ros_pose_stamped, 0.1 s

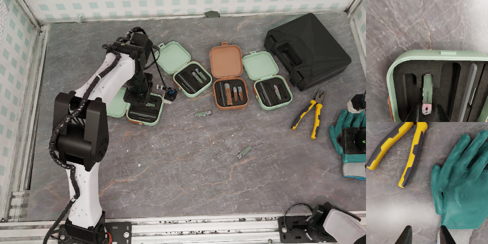R 222 -393 101, 34 1 -94, 0 -100 0, 30. L 397 176 32, -2 -3 -100, -97 25 1, 20. Camera -20 47 880, 37 1 -93, -3 -100 -2
right_pose: {position: {x: 0.2219, y: -0.3928, z: 0.1013}, orientation: {x: -0.985, y: -0.001, z: -0.174, w: 0.002}}
right_gripper: {position: 0.0304}
left_pose: {position: {x: 0.3974, y: 0.1758, z: 0.0318}, orientation: {x: 0.613, y: -0.790, z: 0.008, w: 0.017}}
left_gripper: {position: 0.0196}

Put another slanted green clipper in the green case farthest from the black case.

right_pose: {position: {x: 0.2220, y: -0.3928, z: 0.1014}, orientation: {x: -0.985, y: -0.001, z: -0.174, w: 0.003}}
right_gripper: {position: 0.0302}
left_pose: {position: {x: 0.3964, y: 0.1715, z: 0.0328}, orientation: {x: 0.613, y: -0.790, z: 0.013, w: 0.025}}
left_gripper: {position: 0.0249}
